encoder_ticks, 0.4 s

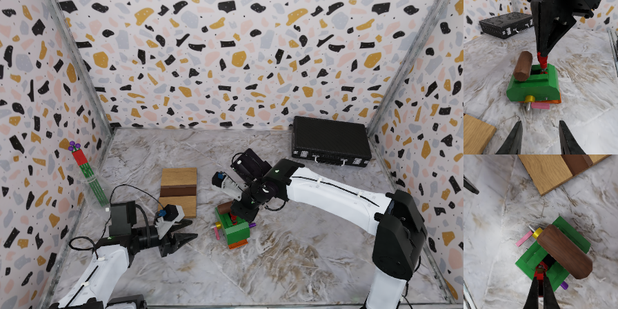R joints 51 106 89 -48 -10 -11, 270 51 145, 14 42 -90, 89 -45 -7, 5. L joints 6 61 21 -14 65 49, 222 176 123, 36 -88 -32, -92 -39 3, 39. Camera -136 88 848, 66 -4 -75, -2 -100 3
2624,3255,3060,1501,1932,1922,5,2122,2739,2292,1888,2790,2602,39

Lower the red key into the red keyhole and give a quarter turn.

2560,3349,3163,1386,1759,1565,0,2122,2739,2292,1888,2790,2601,40
